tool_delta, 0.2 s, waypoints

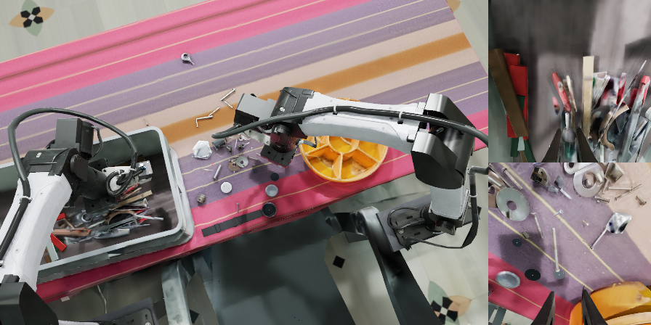R 86 858 248, 3 100 0, 44 -1 90, 24. L -288 831 149, 11 99 1, 33 -3 -94, 13. Camera 908, 0 97 25, 100 0 0

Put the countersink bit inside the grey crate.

R504497499501501501499 L499491520501503504487
